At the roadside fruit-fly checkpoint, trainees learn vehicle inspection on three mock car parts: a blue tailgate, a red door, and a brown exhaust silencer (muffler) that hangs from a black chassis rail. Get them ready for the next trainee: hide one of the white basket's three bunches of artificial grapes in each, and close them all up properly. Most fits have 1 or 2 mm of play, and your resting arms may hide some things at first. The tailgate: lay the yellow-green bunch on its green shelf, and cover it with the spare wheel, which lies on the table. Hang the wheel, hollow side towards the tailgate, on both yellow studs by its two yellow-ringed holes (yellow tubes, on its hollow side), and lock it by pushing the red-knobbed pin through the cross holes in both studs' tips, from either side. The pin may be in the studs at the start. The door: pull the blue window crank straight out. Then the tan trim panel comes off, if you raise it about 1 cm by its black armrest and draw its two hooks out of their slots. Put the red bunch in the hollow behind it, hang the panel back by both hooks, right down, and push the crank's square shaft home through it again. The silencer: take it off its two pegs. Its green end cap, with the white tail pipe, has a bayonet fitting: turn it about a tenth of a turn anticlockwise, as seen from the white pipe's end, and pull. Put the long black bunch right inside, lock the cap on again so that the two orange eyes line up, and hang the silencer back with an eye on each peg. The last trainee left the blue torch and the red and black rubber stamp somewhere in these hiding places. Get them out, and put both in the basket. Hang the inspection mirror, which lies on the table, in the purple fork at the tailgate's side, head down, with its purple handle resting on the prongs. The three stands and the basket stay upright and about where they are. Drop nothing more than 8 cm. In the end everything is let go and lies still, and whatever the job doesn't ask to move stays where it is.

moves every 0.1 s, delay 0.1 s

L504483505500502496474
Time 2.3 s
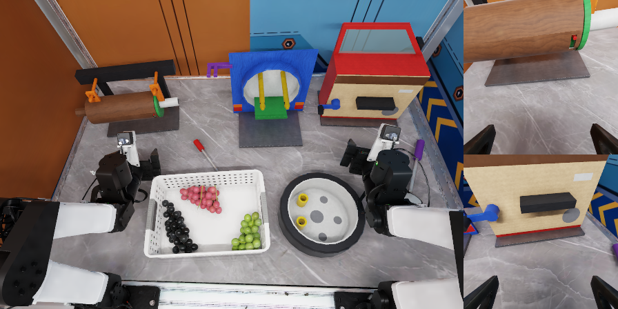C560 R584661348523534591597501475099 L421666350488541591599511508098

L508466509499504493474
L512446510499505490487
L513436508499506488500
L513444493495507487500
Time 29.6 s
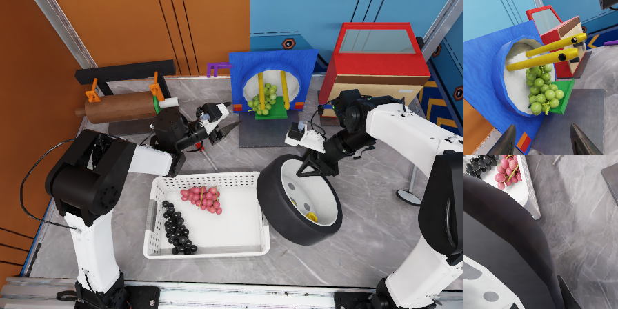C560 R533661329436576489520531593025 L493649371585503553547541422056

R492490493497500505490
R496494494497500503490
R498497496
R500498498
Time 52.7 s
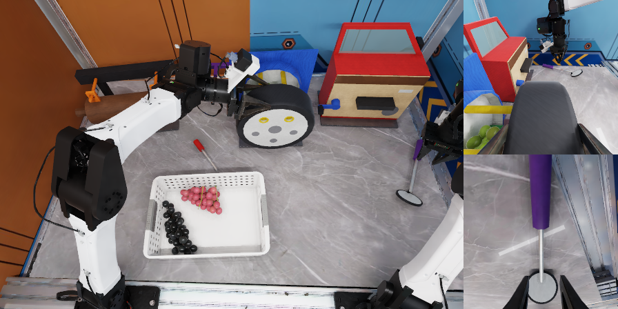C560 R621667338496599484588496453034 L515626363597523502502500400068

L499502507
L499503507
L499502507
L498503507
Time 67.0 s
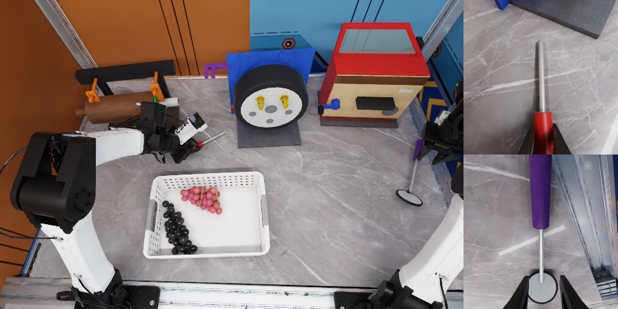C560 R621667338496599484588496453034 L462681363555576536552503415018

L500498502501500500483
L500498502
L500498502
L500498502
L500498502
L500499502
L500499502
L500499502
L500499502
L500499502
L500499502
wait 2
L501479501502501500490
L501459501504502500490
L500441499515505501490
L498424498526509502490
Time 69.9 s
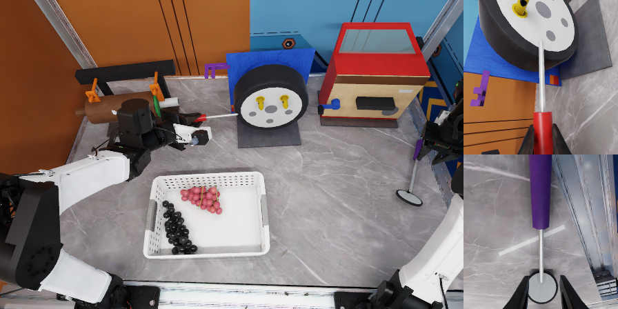C560 R621667338496599484588496453034 L470646365565536567503587451018

L528465510519504501490
L514468509514501500490
L502478508510499500490
L498484507507498500490
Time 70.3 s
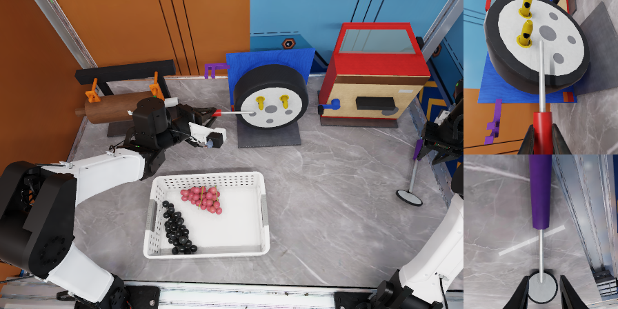C560 R621667338496599484588496453034 L480642366569527567498593464018

L498486506506499500490
L498487505505499500490
L498488505504499500490
L499490504503499499490
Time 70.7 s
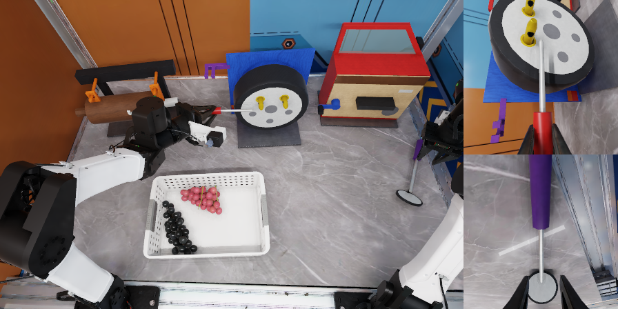C560 R621667338496599484588496453034 L480640367568526568498594467018

L499493502
L499496501
L499498500
hold
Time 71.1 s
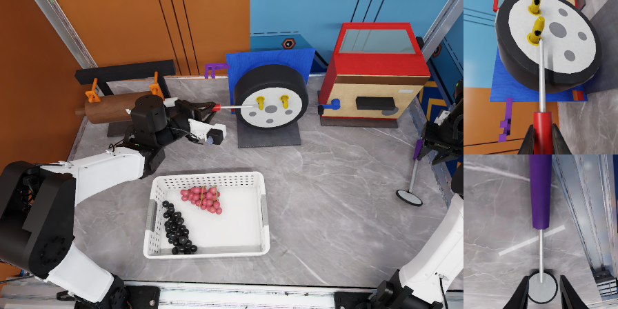C560 R621667338496599484588496453034 L479639368568524569498595469018

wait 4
L502499499
L505498499500498499490
L507498499
L509498500500497499490
L509498499
L507499499
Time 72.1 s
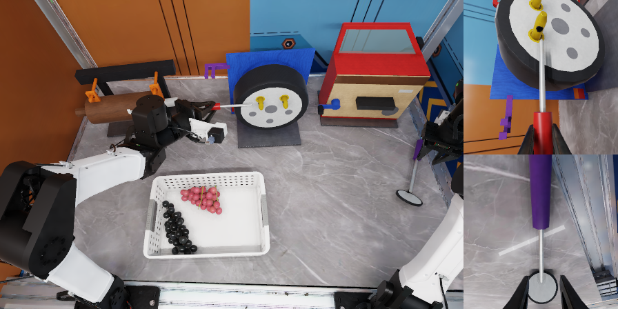C560 R621667338496599484588496453034 L480639368566524571499595469018

L504499499
L503499499
L504499499
L504499498
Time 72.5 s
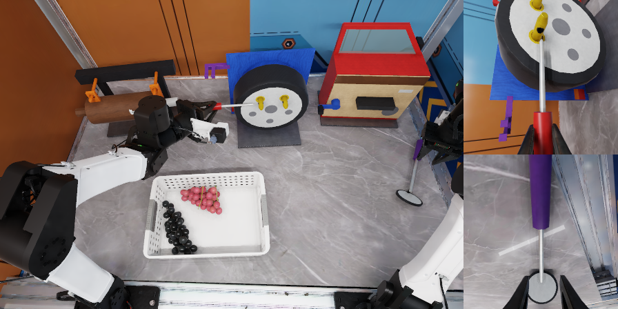C560 R621667338496599484588496453034 L480638368565524572500595469018

L504499498
L503499499
hold
hold
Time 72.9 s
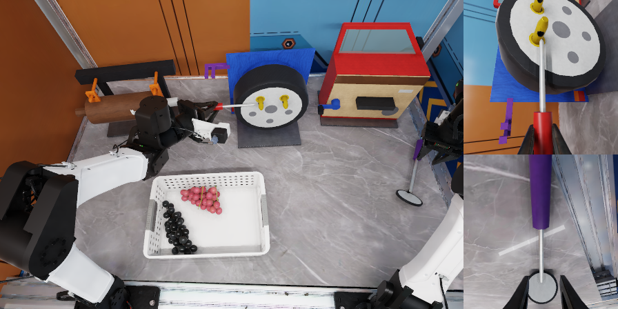C560 R621667338496599484588496453034 L481638368566524572500595469018

hold
L502499500
L503499500
L503499500
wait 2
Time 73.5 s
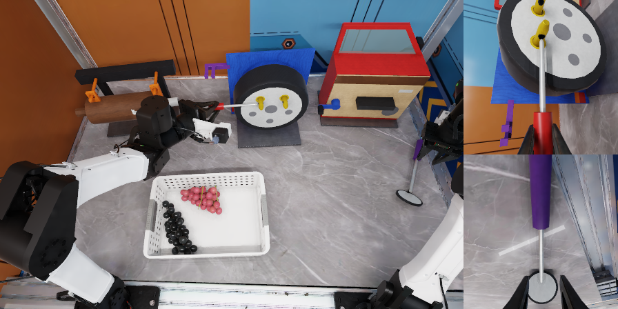C560 R621667338496599484588496453034 L482638368566523572500595469018

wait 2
L502501501
L504501501
L504502501
L503503500
L501505501
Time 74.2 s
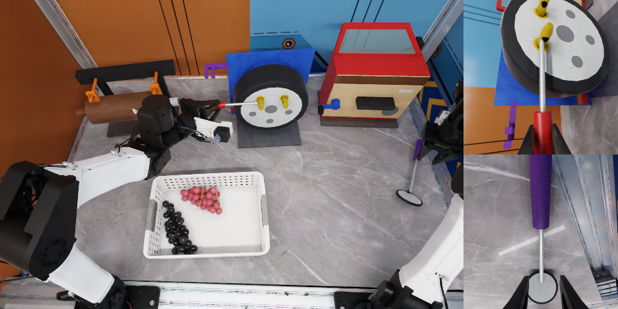C560 R621667338496599484588496453034 L483637368566522572500595470018

L500505501
L500505500
L500505500
L500505500
L500505500
L500505500
L500505500
L500505500
L500504500
L500504500
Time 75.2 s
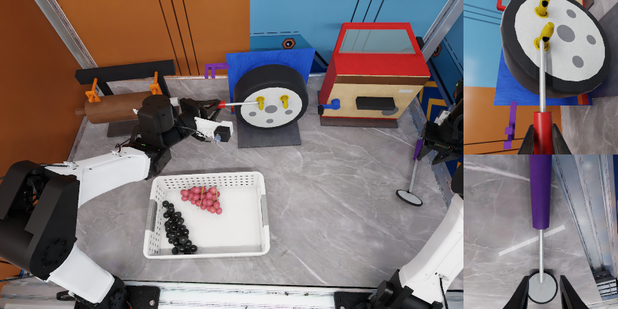C560 R621667338496599484588496453034 L483637368566522572501595470018

L500504499
L500504499
L500504499
L500504499
L500504499
L500504499
L500504499
L500504499
L500504499
L500504499
L500504499
L500504499
L495505498
L491506496
L491506496
L495505495
L496497498
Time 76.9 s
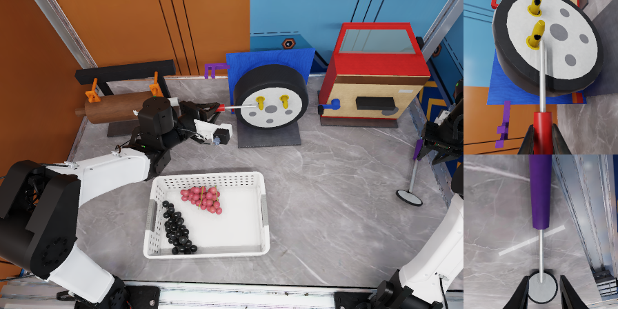C560 R621667338496599484588496453034 L482641367566526571499594467018

L496492499503500498490
L496491500503500498490
L496491500503500498490
L497489500504500498490
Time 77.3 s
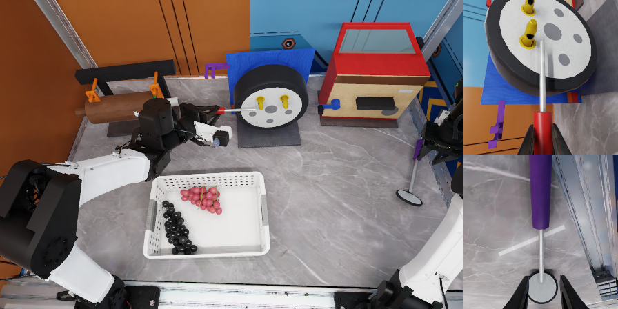C560 R621667338496599484588496453034 L482641367566526571499594466018

L499489500504500498490
L500489500503500498490
L500490500503500499490
L500491500
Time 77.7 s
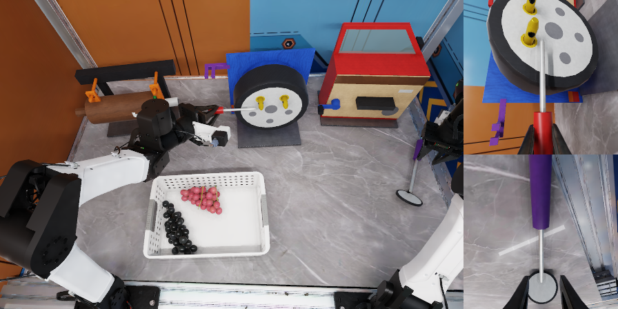C560 R621667338496599484588496453034 L481641367566525571500594467018

L500492500
L500493500
L500495500
L500498500
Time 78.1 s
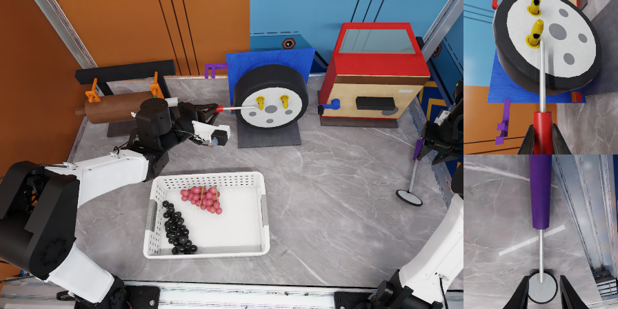C560 R621667338496599484588496453034 L481639367566524571500595468018

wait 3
L502499501
L504498501
L504498501
L503498501
L501498502
L501498502
L501498502
L501498502
L501498502
L502498502
